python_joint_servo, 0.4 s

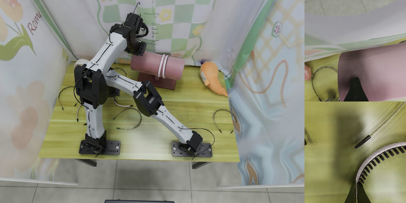R joints 57 153 141 -74 8 59, 303 200 14, 16 -1 -99, -3 -100 1, 3. L joints -21 113 113 -59 -1 -1, 457 52 214, 47 -17 -87, -35 -94 -1, 0. Camera -185 -21 885, 46 0 -89, 2 -100 2
right.servo_j([1.002, 2.673, 2.465, -1.290, 0.139, 1.022])
right.gripper.move(0.003)
left.servo_j([-0.375, 1.980, 1.964, -1.035, -0.014, -0.011])
left.gripper.move(0.000)

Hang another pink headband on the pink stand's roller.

right.servo_j([0.997, 2.489, 2.250, -1.197, 0.128, 0.999])
right.gripper.move(0.000)
left.servo_j([-0.380, 2.013, 1.933, -1.054, -0.005, -0.007])
